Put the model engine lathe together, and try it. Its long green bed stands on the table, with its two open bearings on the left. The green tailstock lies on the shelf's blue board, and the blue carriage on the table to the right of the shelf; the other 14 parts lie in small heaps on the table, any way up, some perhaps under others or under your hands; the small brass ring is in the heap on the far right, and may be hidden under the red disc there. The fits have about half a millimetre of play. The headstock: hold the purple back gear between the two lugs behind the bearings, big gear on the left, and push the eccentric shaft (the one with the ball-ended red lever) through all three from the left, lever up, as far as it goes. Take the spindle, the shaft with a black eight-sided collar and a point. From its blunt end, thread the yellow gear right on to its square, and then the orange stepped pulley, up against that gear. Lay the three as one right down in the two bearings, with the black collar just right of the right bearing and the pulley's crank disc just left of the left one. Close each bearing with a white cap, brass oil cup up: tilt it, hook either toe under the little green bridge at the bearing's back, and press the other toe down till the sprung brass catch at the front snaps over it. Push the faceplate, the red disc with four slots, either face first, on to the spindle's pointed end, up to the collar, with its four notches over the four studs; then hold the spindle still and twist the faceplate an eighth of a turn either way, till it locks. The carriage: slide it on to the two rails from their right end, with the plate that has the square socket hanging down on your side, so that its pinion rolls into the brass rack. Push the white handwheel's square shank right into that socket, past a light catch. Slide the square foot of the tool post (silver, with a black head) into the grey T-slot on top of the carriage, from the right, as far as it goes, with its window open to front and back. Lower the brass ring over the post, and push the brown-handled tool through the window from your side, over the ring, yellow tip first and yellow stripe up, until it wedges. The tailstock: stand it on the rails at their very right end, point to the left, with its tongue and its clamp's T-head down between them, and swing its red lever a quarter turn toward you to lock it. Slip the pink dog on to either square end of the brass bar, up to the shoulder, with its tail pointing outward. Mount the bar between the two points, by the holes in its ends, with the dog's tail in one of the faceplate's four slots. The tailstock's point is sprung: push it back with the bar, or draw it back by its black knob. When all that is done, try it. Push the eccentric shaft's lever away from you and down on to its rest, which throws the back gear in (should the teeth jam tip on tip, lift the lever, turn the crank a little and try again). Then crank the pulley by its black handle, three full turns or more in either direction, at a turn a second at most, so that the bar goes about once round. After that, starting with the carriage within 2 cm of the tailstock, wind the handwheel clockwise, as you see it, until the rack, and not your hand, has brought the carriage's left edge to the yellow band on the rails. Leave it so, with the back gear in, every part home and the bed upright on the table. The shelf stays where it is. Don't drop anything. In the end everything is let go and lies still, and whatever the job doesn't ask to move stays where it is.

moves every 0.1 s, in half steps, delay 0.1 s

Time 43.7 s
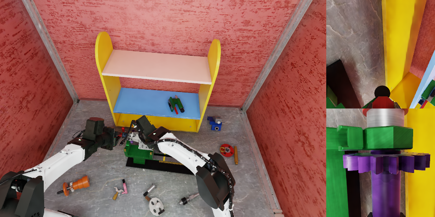C549 R482688365475582552510448585025 L451687368539566564509429569020

R498502499501498498514
R504504498 L494500501
R505506496 L494500501
R507506497 L494500501
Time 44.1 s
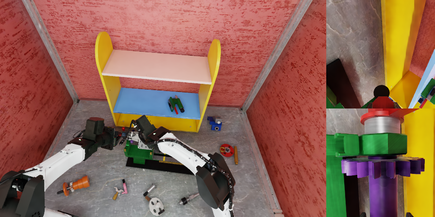C549 R481687366474581553511448585039 L451687368540566563508428569020

R507506497 L494500501
R507506497 L494500501
R507506497 L494500501
R507506497 L494500501
R506506499 L494500501
R504504498 L494500501
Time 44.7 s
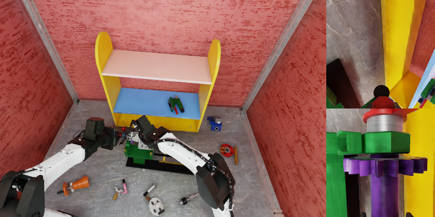C549 R481688365474581553509448585039 L451687368540566563508428569020

L494500501
L496500500
L496500500
L496500500
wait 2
R489486491 L503504502498500499490
R481476485 L509508504498502496490
